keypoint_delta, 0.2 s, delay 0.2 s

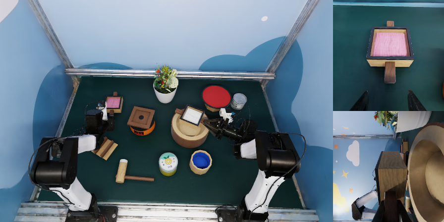R 187 759 451, -91 0 42, 0 100 0, 16. L -296 840 528, 0 57 82, 100 1 0, 51. Camera 901, 1 83 56, 100 -1 0

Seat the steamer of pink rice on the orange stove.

R500500500496518492504482508 L501515518505502499496502500
